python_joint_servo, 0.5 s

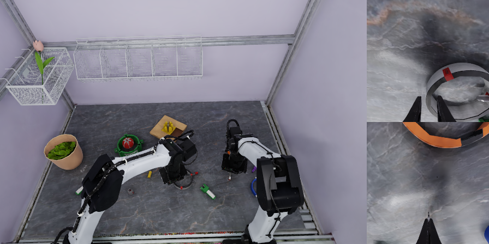R joints 5 100 62 -51 -1 20, 299 -277 24, 1 2 -100, -28 -96 -2, 1. L joints -52 126 100 -65 -1 -73, 262 -23 31, 0 1 -100, 38 -93 -1, 22. Camera -106 -60 888, 63 -1 -78, -2 -100 -1
right.servo_j([0.083, 1.748, 1.089, -0.889, -0.015, 0.351])
right.gripper.move(0.001)
left.servo_j([-0.906, 2.195, 1.748, -1.129, -0.018, -1.281])
left.gripper.move(0.022)

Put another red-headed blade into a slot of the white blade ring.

right.servo_j([0.111, 1.616, 1.007, -0.427, -0.349, 0.737])
right.gripper.move(0.000)
left.servo_j([-0.824, 2.012, 1.580, -0.771, 0.149, -1.322])
left.gripper.move(0.023)
